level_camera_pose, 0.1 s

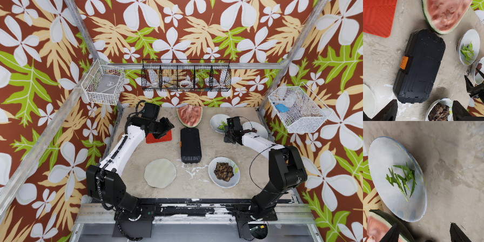R 289 800 546, 2 79 61, -4 61 -79, 56. L -74 661 477, 45 78 43, 74 -59 30, 57. Camera 904, 0 78 63, 100 1 0
R572700387502579561496561421056 L482665369545578543574441530057

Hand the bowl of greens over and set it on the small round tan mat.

R573701390502578563497563422056 L483665369546579541574440532056
